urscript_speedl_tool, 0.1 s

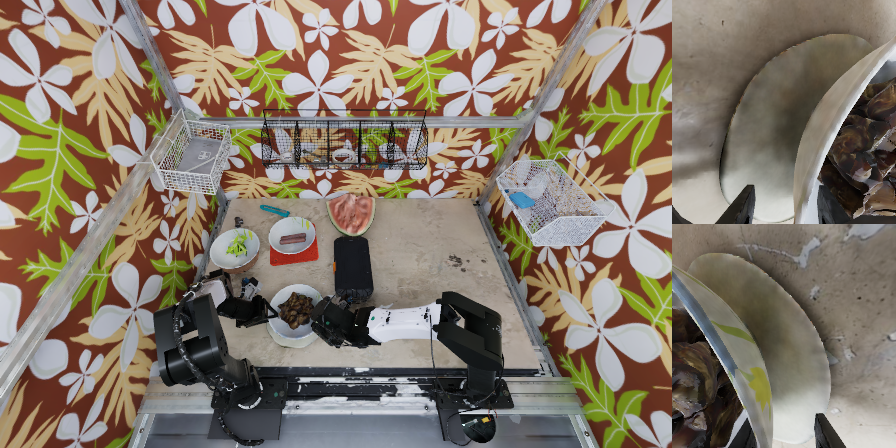R -60 862 287, -51 81 29, 70 58 -42, 34. L -213 857 321, 60 79 10, 78 -61 12, 34. Camera 904, 0 78 63, 100 1 0

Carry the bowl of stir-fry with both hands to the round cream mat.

speedl(in_tool([0.002, 0.007, -0.142, 0.00, 0.00, 0.00]), a=5) # right
rq_move(114) # right
speedl(in_tool([-0.013, 0.007, -0.141, -0.02, -0.01, 0.08]), a=5) # left
rq_move(115) # left
